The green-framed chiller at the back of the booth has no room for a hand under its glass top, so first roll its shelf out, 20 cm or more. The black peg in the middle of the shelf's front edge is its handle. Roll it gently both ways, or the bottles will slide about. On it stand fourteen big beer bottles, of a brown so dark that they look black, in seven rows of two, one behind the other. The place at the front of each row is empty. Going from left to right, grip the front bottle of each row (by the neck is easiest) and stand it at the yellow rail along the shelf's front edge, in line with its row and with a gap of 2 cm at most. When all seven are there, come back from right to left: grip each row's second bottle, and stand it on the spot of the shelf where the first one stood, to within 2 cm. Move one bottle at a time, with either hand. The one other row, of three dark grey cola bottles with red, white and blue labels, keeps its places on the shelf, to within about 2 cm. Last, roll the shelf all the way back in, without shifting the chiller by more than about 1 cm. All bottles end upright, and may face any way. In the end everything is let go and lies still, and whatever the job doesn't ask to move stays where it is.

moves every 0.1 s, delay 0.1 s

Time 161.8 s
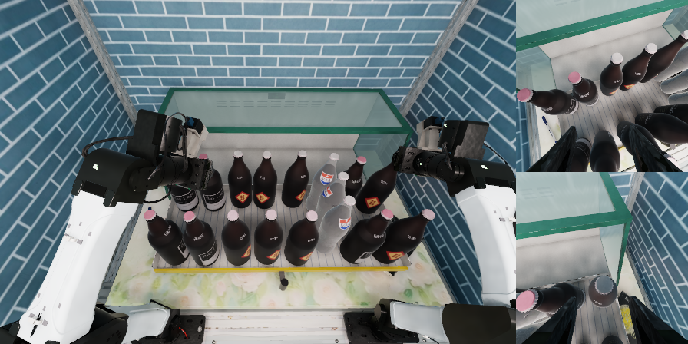C550 R610613360517562577598499480059 L465603341525571566594499466060

R505538518489501502500
R504530513492501502500
R503525510493501501500
R503520508495501501500
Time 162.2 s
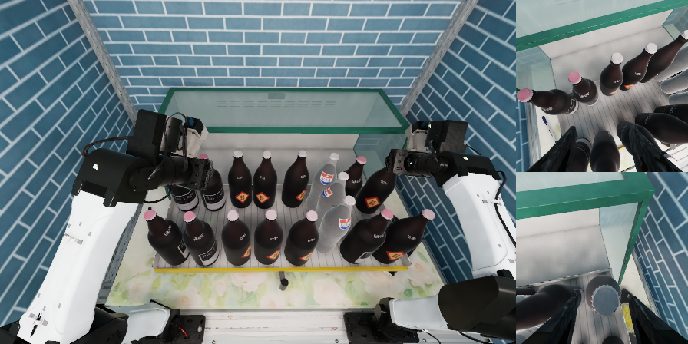C550 R611623364515570570598499480059 L465603341525571566594499466060

R502516506496501501494
R502511505497501501494
R501504502499500501460
R501499500500500500460
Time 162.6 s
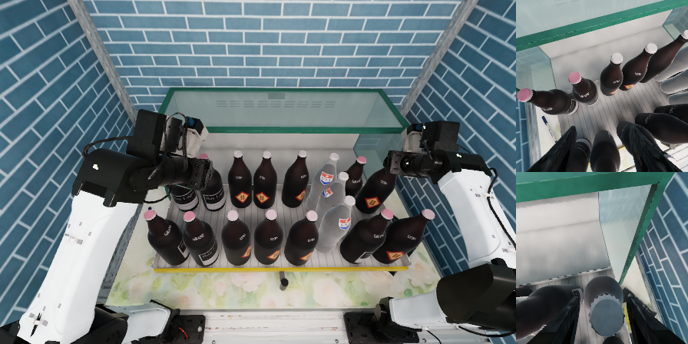C550 R612627366515572568598499480037 L465603341525571566594499466060

R500499500501500500463
R500499500501500501473
R500475503509500499473
R501451505517500497473
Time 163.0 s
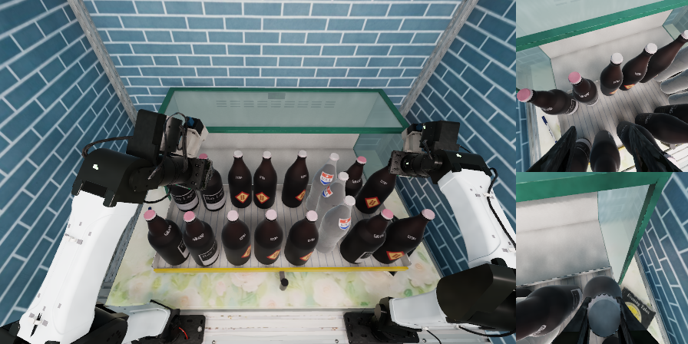C550 R612627366515572568598499479027 L465603341525571566594499466060

R501452505517500498490
R501453505517500498490
R501453505517500498490
R501453505517500497490
R501453505517500498490
R501453505517500498490
R501454505516500498490
R500454505516500497490
R500455506516500497490
R501456508517500497490
R502453510518500497490
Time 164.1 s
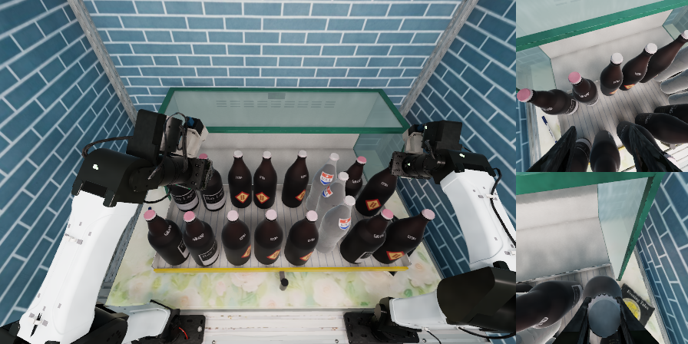C550 R612625363515573566598499479027 L465603341525571566594499466060

R503453511517501497490
R503459506515501497490
R504468500513502497490
R504478490510502498490
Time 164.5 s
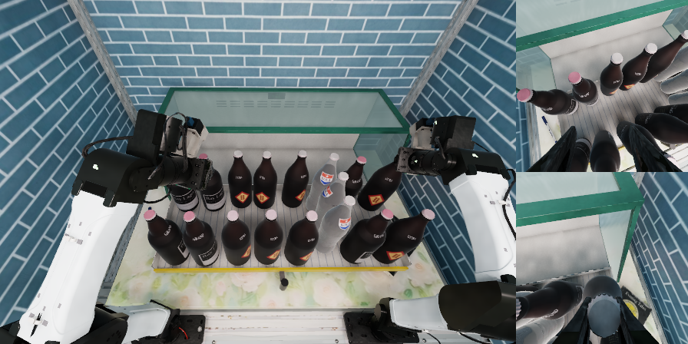C550 R611616361516568572598499480027 L465603341525571566594499466060

R505486485508503498490
R506494484506503499490
R506501489505503499490
R506506496504503499490
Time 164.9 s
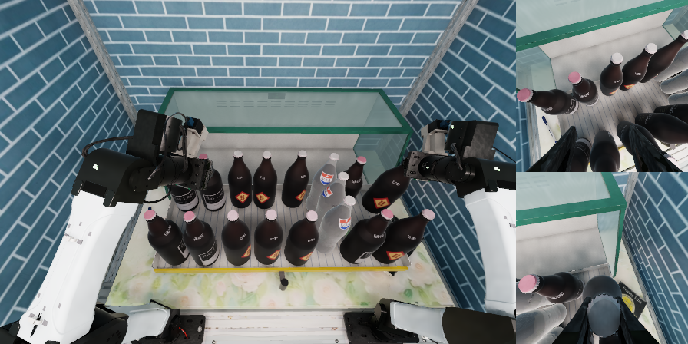C550 R611612350517566573597499478027 L465603341525571566594499466060

R506508503504502499490
R506507508505502499490
R507504511506502498490
R508501513507502498490
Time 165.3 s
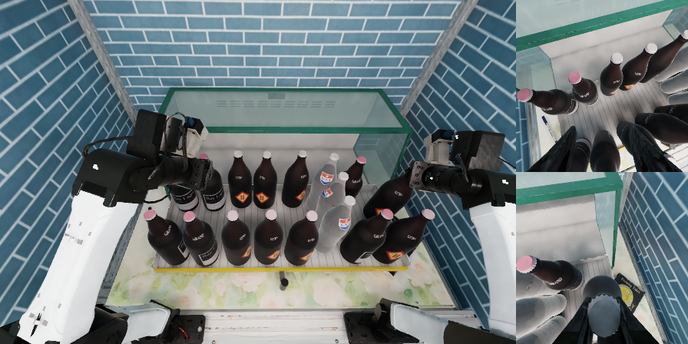C550 R610614344517569571597499477027 L465603341525571566594499466060

R508500515508502498490
R508502516507502498490
R508504516507502498490
R508504518507502498490
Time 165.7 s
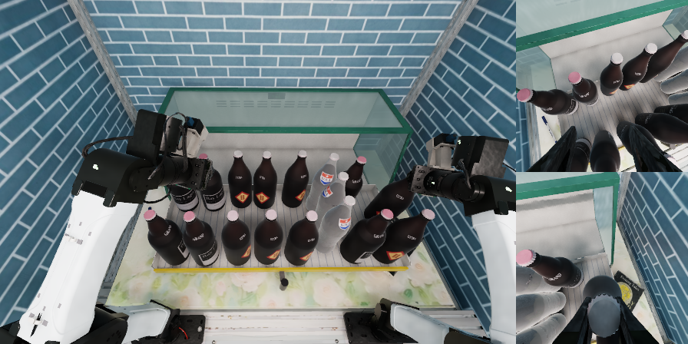C550 R610615342518568571597499476027 L465603341525571566594499466060

R508503520507502498490
R508500522507501498490
R508498524508501498490
R508498524508501498490
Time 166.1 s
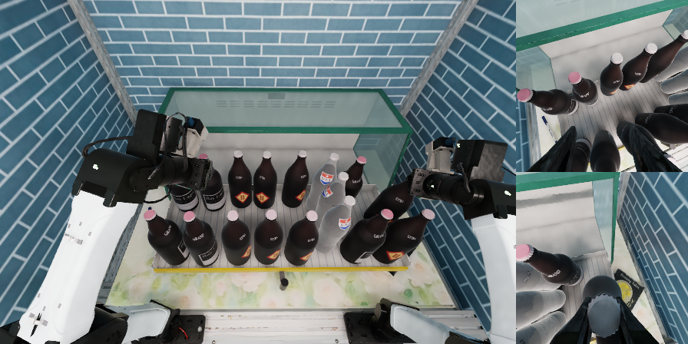C550 R610616341518569570597499476027 L465603341525571566594499466060

R508498524508501498490
R508498524508501498490
R508496524508501498490
R507492523509501498490
R506487523510501497490
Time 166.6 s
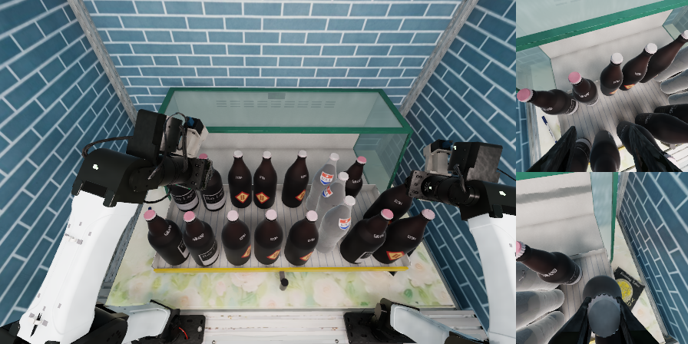C550 R610619341518570569597499475027 L465603341525571566594499466060

R506485523510501497490
R506484522510501497490
R504483520511500497490
R504480517511500497490
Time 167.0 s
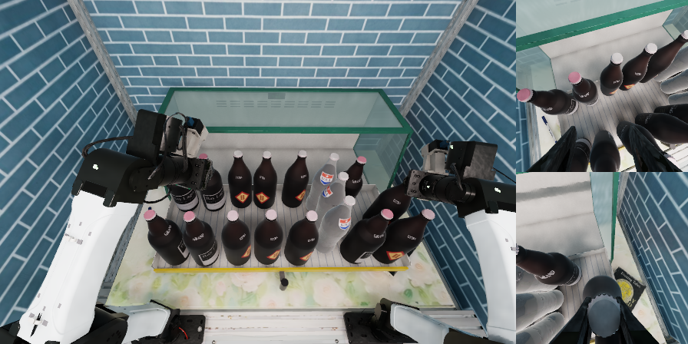C550 R611621343518571568597500475027 L465603341525571566594499466060

R504479516512500497490
R504479515512500497490
R504479515512500497490
R504479515511500497490
R504479515511500497490
R503479515511500497490
R505485514510501497490
R507490513508501498490
R507495516506501499490
R506500518504500499490
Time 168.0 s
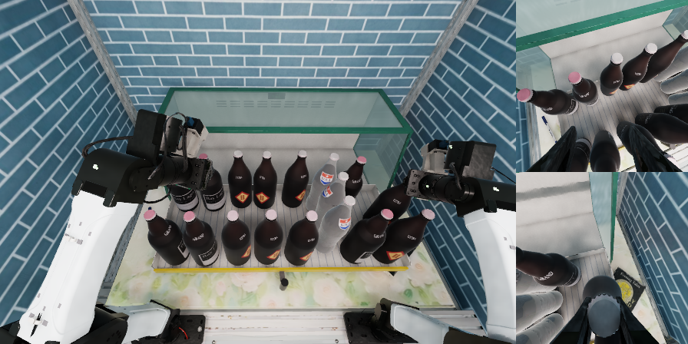C550 R611621343518571568597499475027 L465603341525571566594499466060

R506504520502500500490
R506508522501500500490
R506508521500500500490
R506506519501500500490
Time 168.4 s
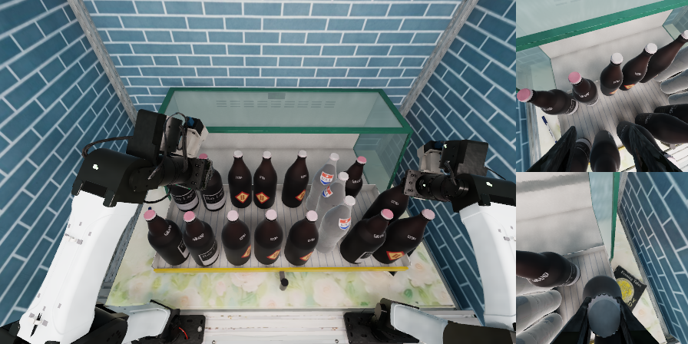C550 R612625345518575564597499475027 L465603341525571566594499466060

R503509509500500500490
R499514500498500501490
R496524488493500502490
R494535477488500503490
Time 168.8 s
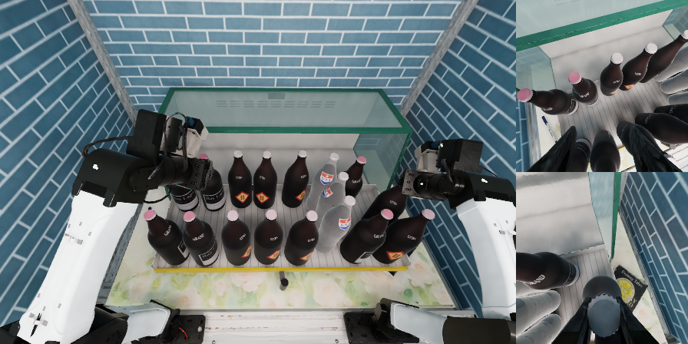C550 R612626345517575564597499475027 L465603341525571566594499466060

R493540472484500504490
R494540475483500504490
R494539478483500504490
R495539479483500504490
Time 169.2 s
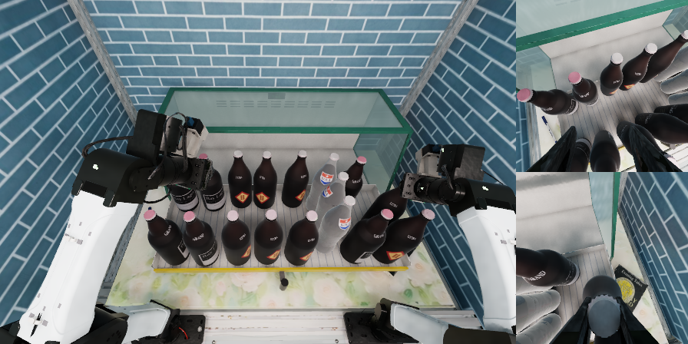C550 R612626344518574565597499475027 L465603341525571566594499466060

R495539479483500504490
R495539480482500504490
R495539480482500504490
R496538481482500504490
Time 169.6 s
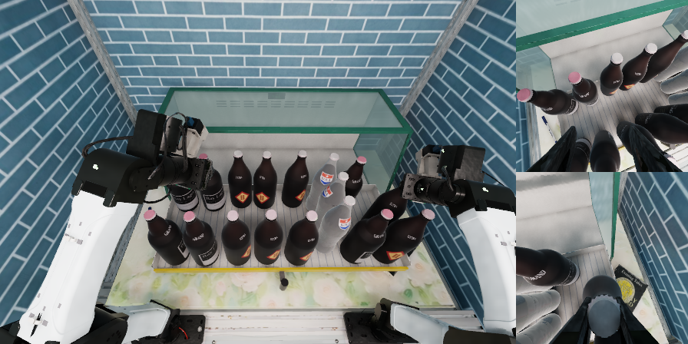C550 R611626343518573566597499475027 L465603341525571566594499466060

R496538481482500504490
R498520490490500502533
R500503499498500500533
R500489500502500500527
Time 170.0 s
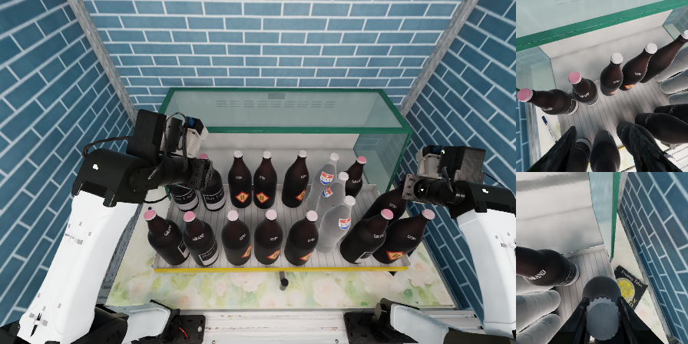C550 R612625344519571568597499475058 L465603341525571566594499466060

R499480496503500499500
R489468498505497499500
R480462501506495499500
R468478506501490500500
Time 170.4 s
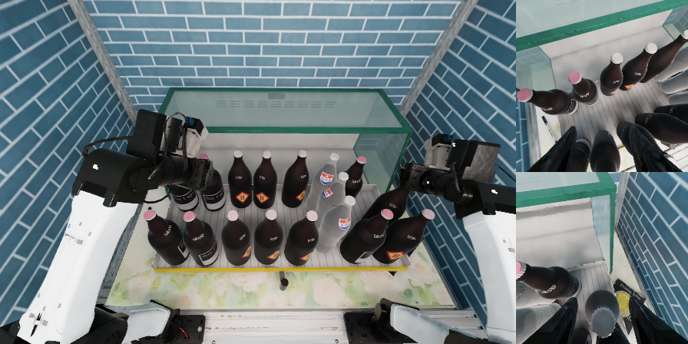C550 R610611348520558579597499477059 L465603341525571566594499466060

R462498509495488501500
R460516512490487502500
R471525509487491502500
R473524508488491501500
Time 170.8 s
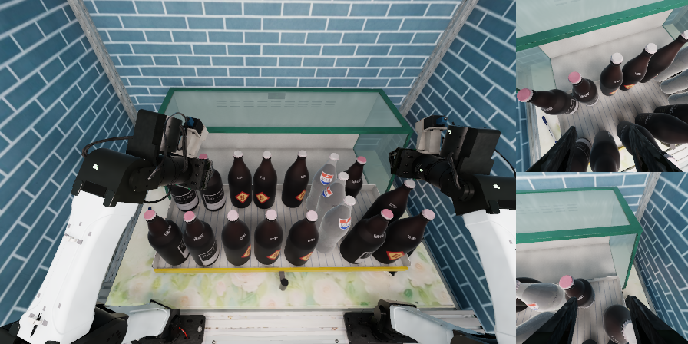C550 R599604353510552585599499489059 L465603341525571566594499466060

R474520505490492501500
R473518505491491500500
R477519505491492500500
R481520504490493500500
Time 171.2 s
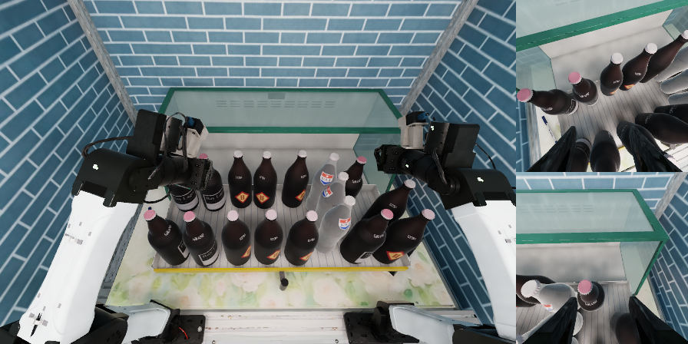C550 R590603358501551586600499499059 L465603341525571566594499466060

R484521502490494500500
R486523500489495499500
R489526499488495499500
R491530499487496499500
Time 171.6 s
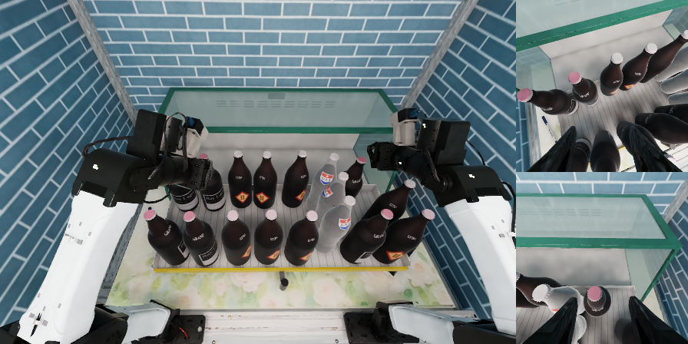C550 R586603360498550587600499502059 L465603341525571566594499466060

R492531500486496499500
R491532499486496499500
R492532498486496499500
R494529496486497499500
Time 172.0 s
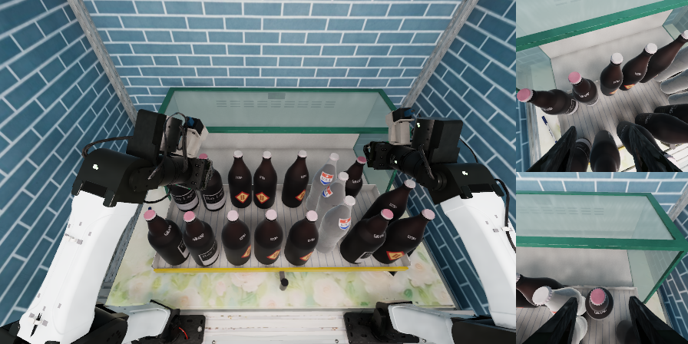C550 R585604362497551586600499504059 L465603341525571566594499466060

R495528495487497499500
R496528494487497499500
R496527493487497499500
R496527493487497499500
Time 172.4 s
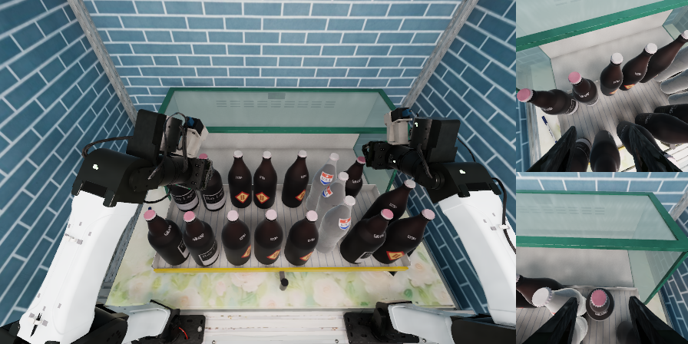C550 R585605362497551586600499504059 L465603341525571566594499466060

R496528493486497499500
R496526492487497499500
R497522491488498499500
R498516490491499499500
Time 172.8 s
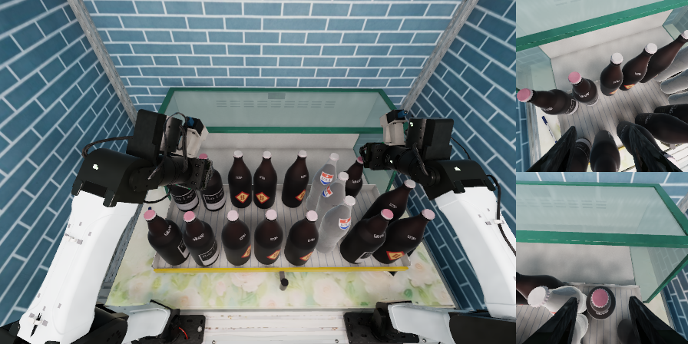C550 R584609363496556583600500505059 L465603341525571566594499466060

R500510491494499499500
R501508494496500499500
R501505496
R501502498
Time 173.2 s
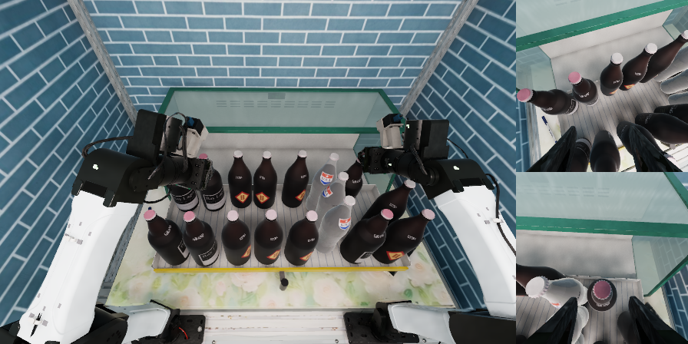C550 R584611361495560580600499506059 L465603341525571566594499466060

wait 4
R500508503498500500500
R499516507495500500500
R498530512491500499500
R498543517487500499500
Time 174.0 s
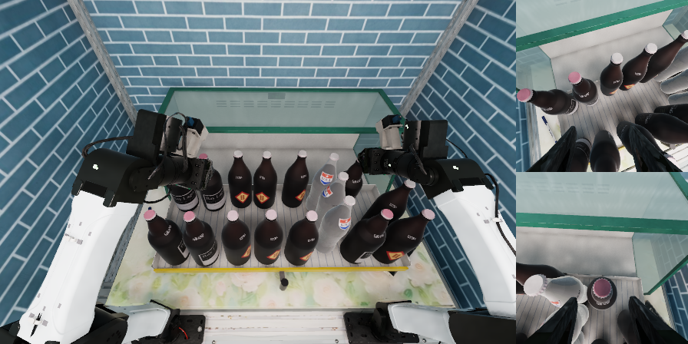C550 R583614362495562578600499507059 L465603341525571566594499466060

R498536513490500499500
R499532510491500499500
R499527508492500499500
R499520507494500499495
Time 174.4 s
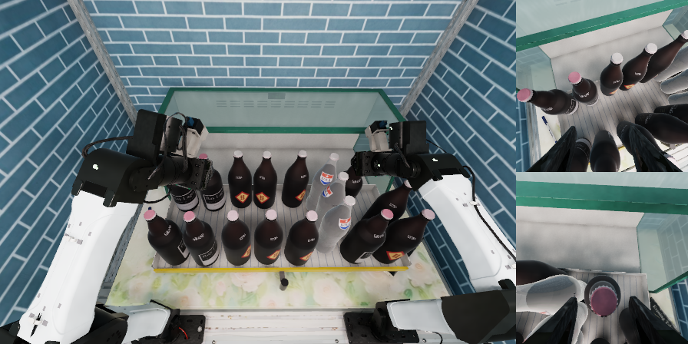C550 R583623365495569572600499507059 L465603341525571566594499466060

R499515505496500500495
R499506502498500500460
R500502501499500500460
R500502501499500500464
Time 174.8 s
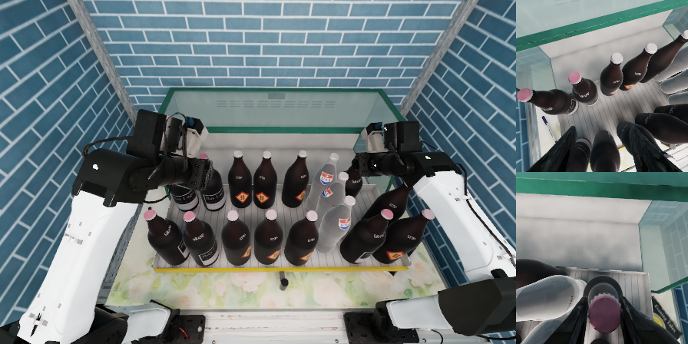C550 R583626366496571570600499507032 L465603341525571566594499466060

R500502501500500500468
R503479504508501501468
R507455506516502501468
R507455506516502501490
R505456506516501501490
R504456506516501501490
R504456506516501501490
R504456506516501501490
R504456506516501501490
R504457506516501501490
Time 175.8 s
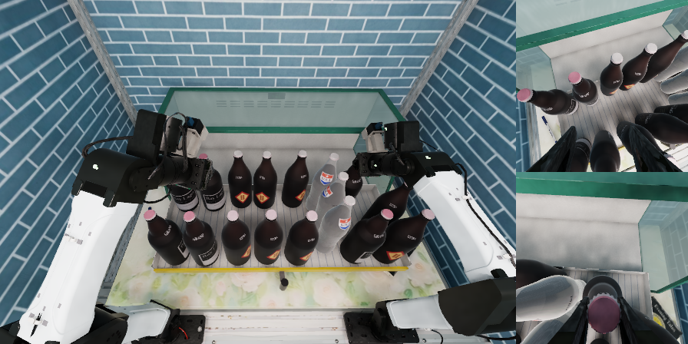C550 R583626366496571570600499507032 L465603341525571566594499466060

R503457506515501501490
R502458506515501501490
R501459508516501501490
R499456508517500501490
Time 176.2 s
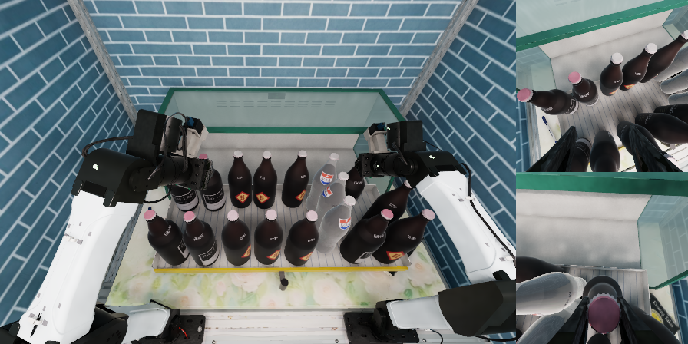C550 R584625364496573568600500506032 L465603341525571566594499466060

R498453510517500501490
R498455506517500501490
R498461501515499501490
R498470492513499501490
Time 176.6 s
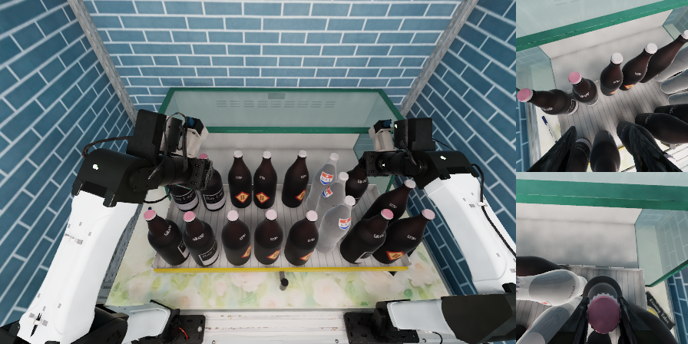C550 R584618361496570572600499506032 L465603341525571566594499466060

R497478487511499501490
R497486486509499501490
R496494490508499501490
R496500497506499501490
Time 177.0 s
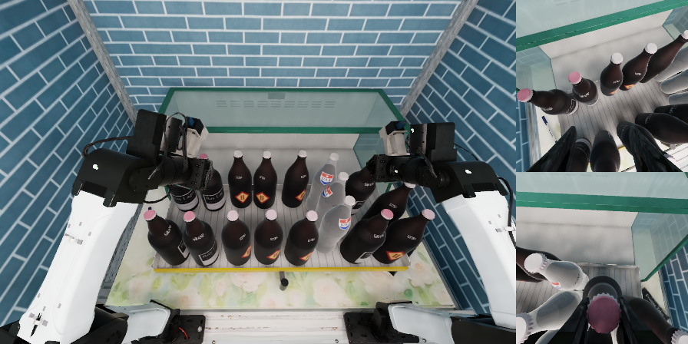C550 R585613350496567574600499506032 L465603341525571566594499466060

R496503504506499501490
R496502509506499501490
R495499512508499501490
R495497514509499501490
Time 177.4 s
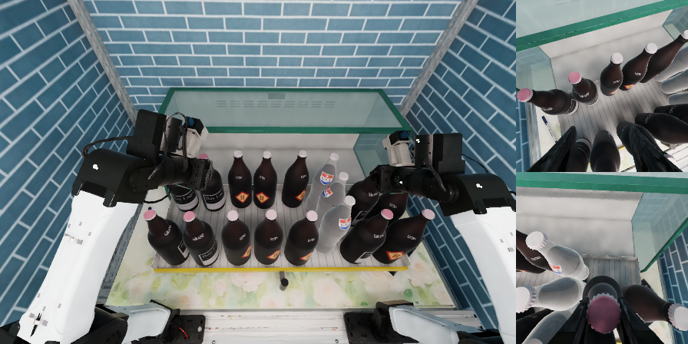C550 R585615345496569572600499506032 L465603341525571566594499466060

R495495516510499501490
R494497517509499501490
R494498518509499501490
R494499519508499501490
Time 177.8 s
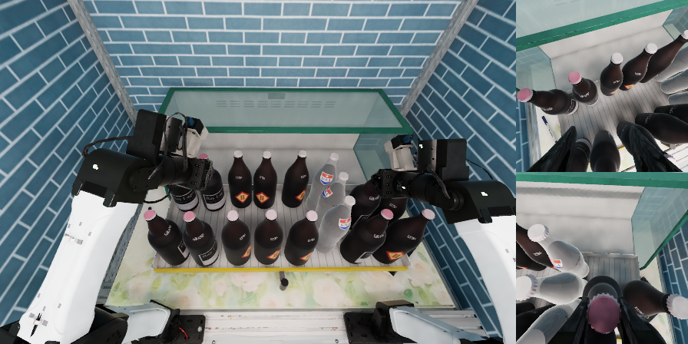C550 R585616342496569572600499506032 L465603341525571566594499466060

R494498521508499501490
R494496524509499501490
R494495524509499501490
R494495525509499501490
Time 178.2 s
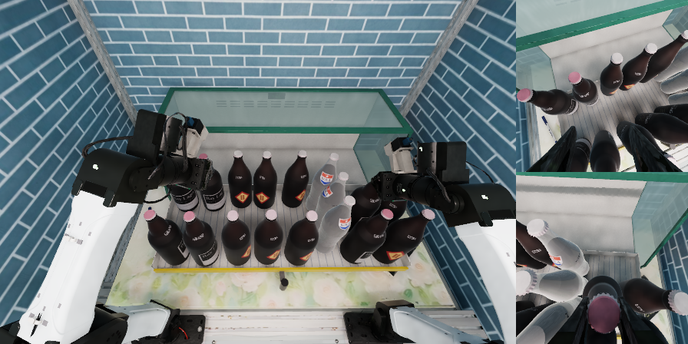C550 R585617341496570572600499506032 L465603341525571566594499466060

R495493524510499501490
R496488524511499501490
R497484524512500502490
R497481523512500502490
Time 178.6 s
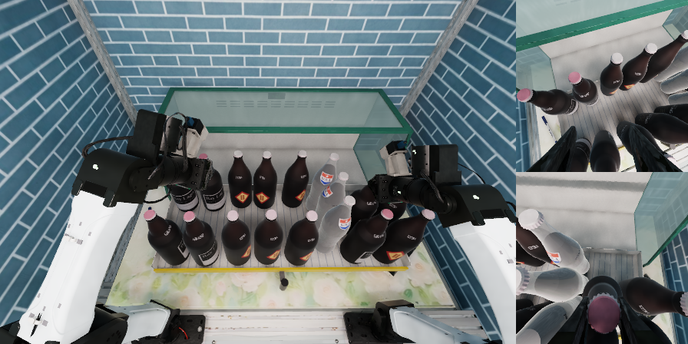C550 R585620342496571571600499507032 L465603341525571566594499466060

R498481522512500502490
R498482521511500501490
R498482519511500501490
R498481517511500501490
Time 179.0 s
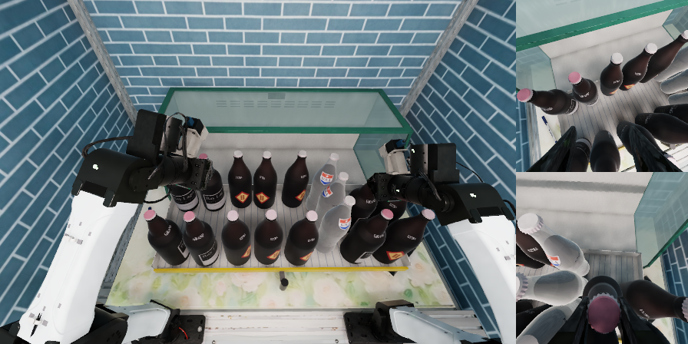C550 R585620343496570571600499507032 L465603341525571566594499466060

R498480516511500501490
R498479516512500501490
R498479516512500501490
R497485515510499501490
R497491515508499501490
R497497518506499501490
R497503520503499501490
R497508522501500500490
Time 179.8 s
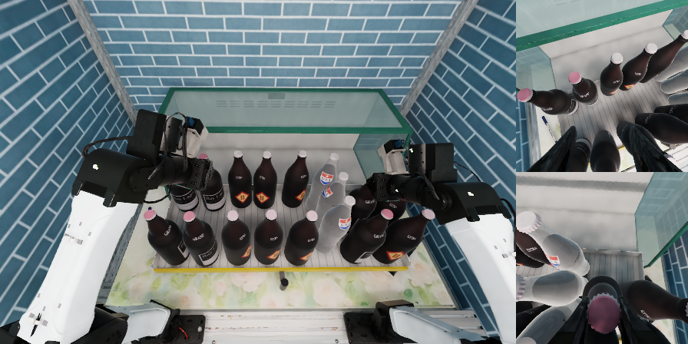C550 R584622344496572569600499507032 L465603341525571566594499466060

R497510523500500500490
R497508521500500500490
R498506519500500500490
R499512508498500500490
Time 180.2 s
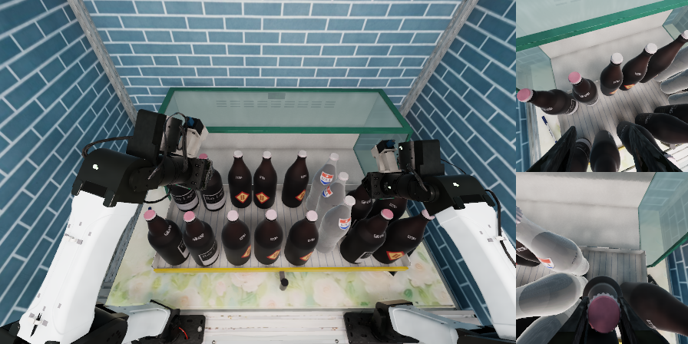C550 R584625347496575566600499508032 L465603341525571566594499466060

R501519497495500500490
R502529484490500499490
R504539472485500499490
R504543468483500498490
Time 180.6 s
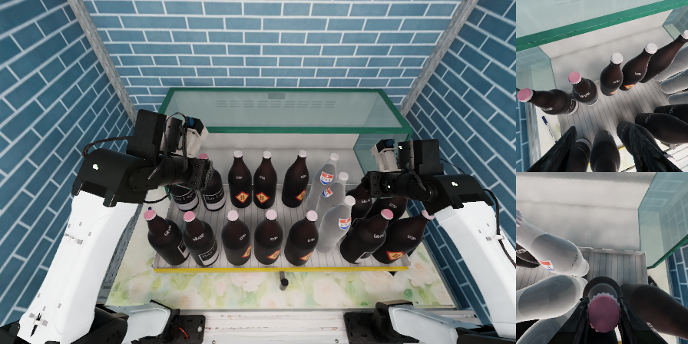C550 R584625347496574568600499508032 L465603341525571566594499466060

R504543470482500498490
R504543473481500498490
R504542475480500498490
R504542476480500498490
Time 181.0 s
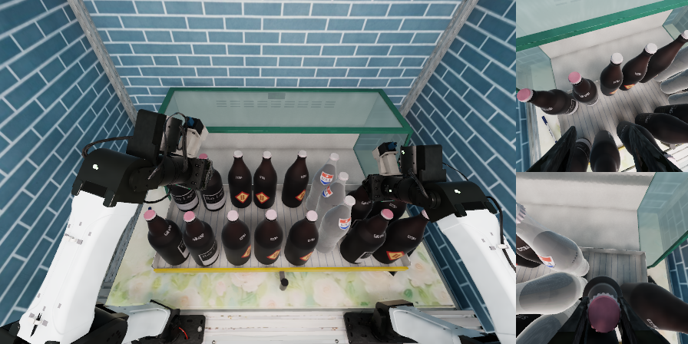C550 R584626345495572569600499508032 L465603341525571566594499466060

R503542476480500498490
R503542475480500498490
R503542476480500498490
R503541477480500498490
R501524486488500499528
R500506495496500500528
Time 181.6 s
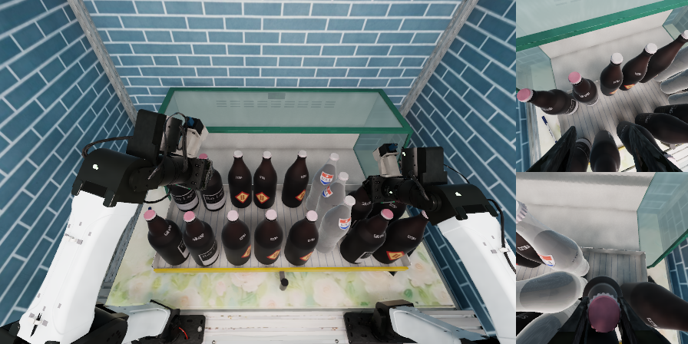C550 R584626345495572570600499508035 L465603341525571566594499466060

R500494496499500500524
R501484494501500500500
R496469494505500501500
R492459495507500501500
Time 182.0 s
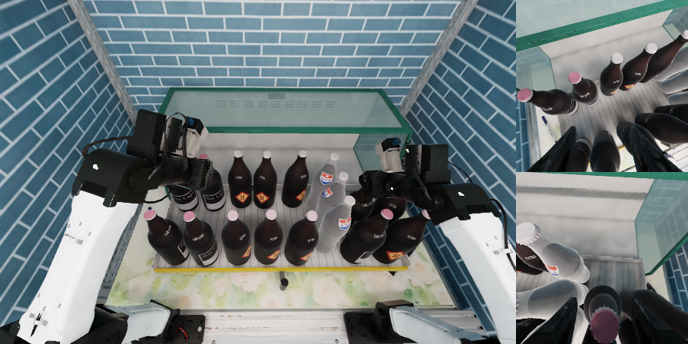C550 R584618348495564577600499508059 L465603341525571566594499466060

R480471499502497500500
R471488503494496500500
R467509508487496499500
R467523510483497498500
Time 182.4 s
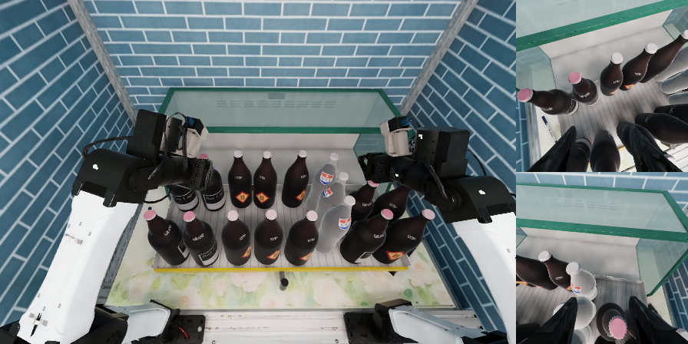C550 R573601353487552584599500515059 L465603341525571566594499466060

R468528507481497496500
R468525504482497496500
R468524504483497496500
R469528504483497496500
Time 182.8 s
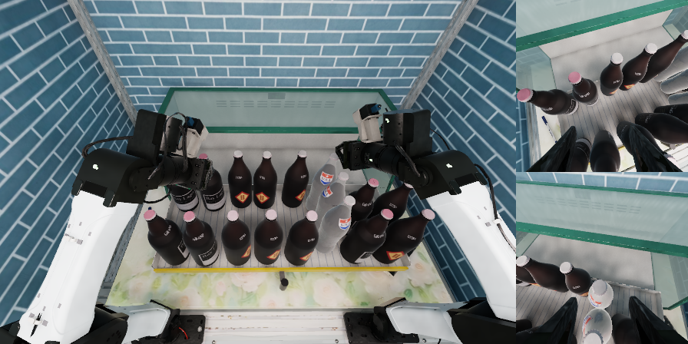C550 R561601359481555581598501522059 L465603341525571566594499466060

R469530504483497495500
R483531499484499494500
R485531498485499494500
R487530497485500494500
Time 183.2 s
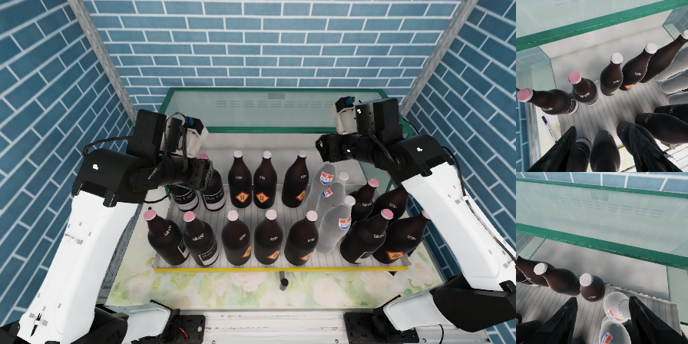C550 R549602364476557578596502528059 L465603341525571566594499466060

R484528498486499494500
R485530497485499494500
R491532495485499493500
R496531493486500493500
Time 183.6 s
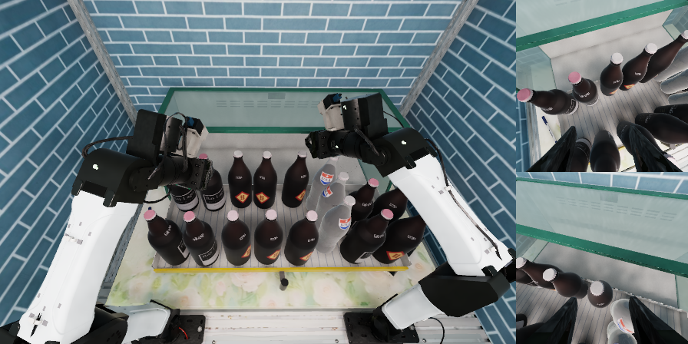C550 R542601368473558577595503531059 L465603341525571566594499466060

R499533492485501492500
R501535492485501492500
R502537493485501492500
R503539492484501492500
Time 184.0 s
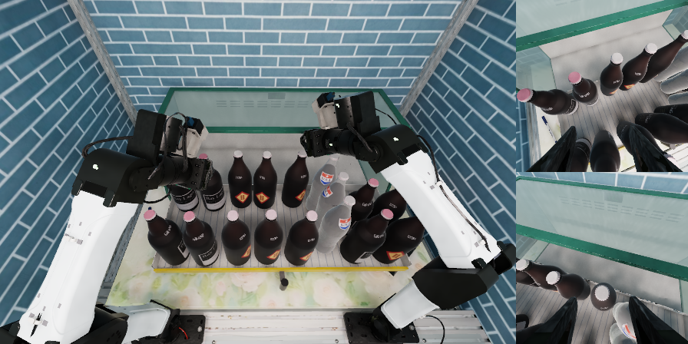C550 R539602369472558576595503532059 L465603341525571566594499466060

R502539492484501492500
R502538492484501492500
R503535490485501492500
R505531488486501492500
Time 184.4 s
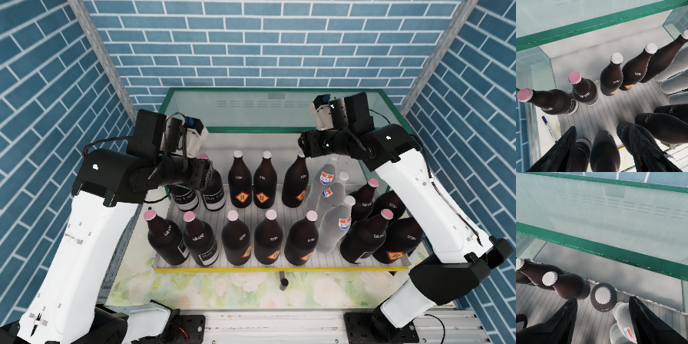C550 R538605370472560575595503532059 L465603341525571566594499466060

R506529487487501493500
R506529488487501493500
R506529488487501493500
R506528488487501493500
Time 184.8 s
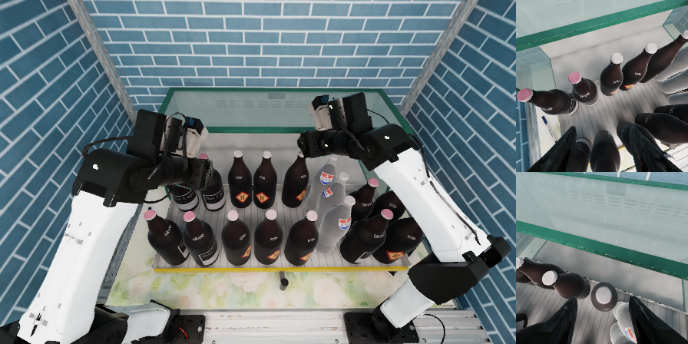C550 R538605370473561574595503532059 L465603341525571566594499466060

R507525489488501494500
R507519489491501495500
R507512490494501496500
R505507493496501497500
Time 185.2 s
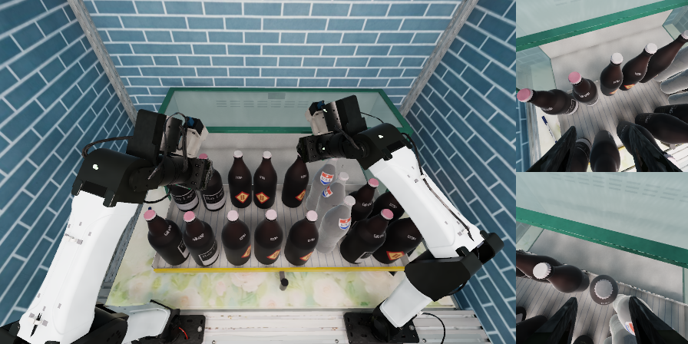C550 R539611368476568569595502531059 L465603341525571566594499466060

R503504495497500498500
R502502497
hold
hold
